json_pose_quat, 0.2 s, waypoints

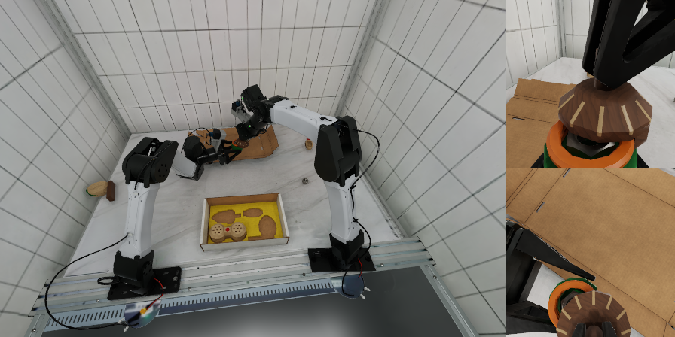R 464 -27 162, 46 38 -80, 58 -81 -6, 12. L 465 1 100, 27 -96 1, -96 -27 1, 48. Camera -164 -1 675, 66 -7 -75, -11 -99 0
{"right": {"position": [0.464, -0.027, 0.162], "rotation": [0.120, -0.908, -0.280, -0.289], "gripper": 0.012}, "left": {"position": [0.465, 0.001, 0.100], "rotation": [0.434, 0.563, -0.421, 0.564], "gripper": 0.048}}

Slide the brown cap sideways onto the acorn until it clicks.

{"right": {"position": [0.463, -0.012, 0.161], "rotation": [0.144, -0.901, -0.285, -0.293], "gripper": 0.000}, "left": {"position": [0.464, -0.001, 0.101], "rotation": [0.438, 0.558, -0.424, 0.562], "gripper": 0.037}}
